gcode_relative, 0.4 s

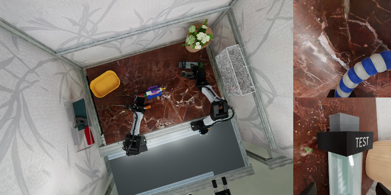R 486 -328 73, 73 3 -68, 67 -22 71, 74. L 272 184 37, 4 2 -100, 90 -44 2, 15. Camera 285 116 1378, 5 -1 -100, -27 -96 0

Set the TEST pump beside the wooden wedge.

T1 G91 G1 X14.1 Y3.5 Z-15.4 A-0.3 B0.4 C-0.2 S74.8
T2 G91 G1 X0.0 Y0.0 Z0.0 A0.0 B0.0 C0.0 S0.0
